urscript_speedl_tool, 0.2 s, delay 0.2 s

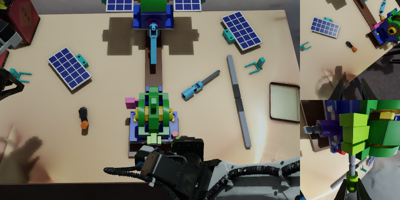R 76 693 201, 0 70 71, -2 -71 70, 15. L -291 548 287, 37 88 29, 82 -16 -55, 28. Camera 856, -1 91 41, 100 1 0

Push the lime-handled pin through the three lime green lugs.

speedl(in_tool([0.054, 0.006, -0.006, -0.03, 0.03, 0.02]), a=5) # right
rq_move(255) # right
speedl(in_tool([0.000, 0.000, 0.000, 0.00, 0.00, 0.00]), a=5) # left
rq_move(177) # left
